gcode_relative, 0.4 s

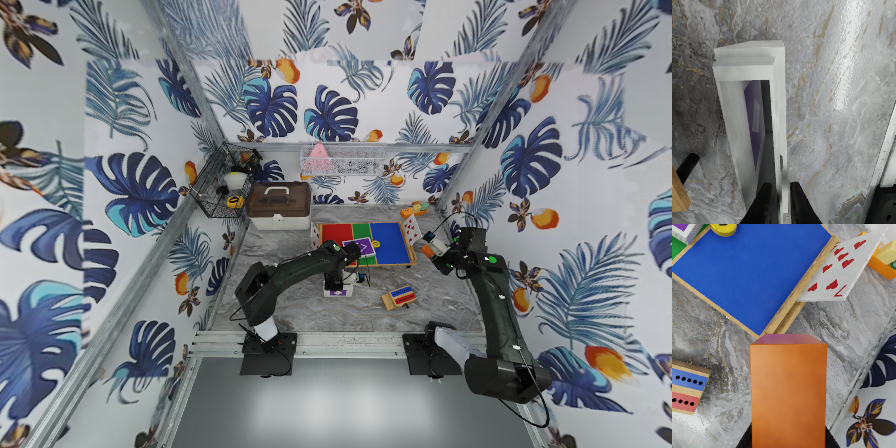R 256 -319 239, 56 7 -83, 58 -74 33, 29. L 188 66 123, -1 2 -100, -100 0 1, 12. Camera -122 62 899, 63 0 -78, 0 -100 1

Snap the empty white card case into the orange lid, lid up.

T1 G91 G1 X0.0 Y0.0 Z0.0 A0.0 B0.0 C0.0 S0.0
T2 G91 G1 X-0.4 Y-0.1 Z32.2 A0.1 B0.3 C-0.3 S11.5
